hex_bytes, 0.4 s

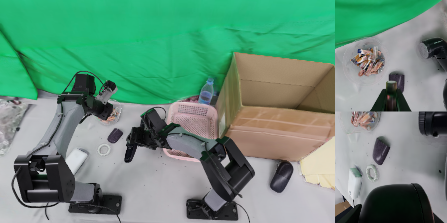R -117 785 361, -63 75 19, 77 64 3, 77. L -233 703 463, 23 87 44, 88 1 -48, 14. Camera 877, 2 84 55, 100 -2 0

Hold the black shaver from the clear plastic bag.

86A7FD7F59958898B49C077A9B567F7D074F717FFF
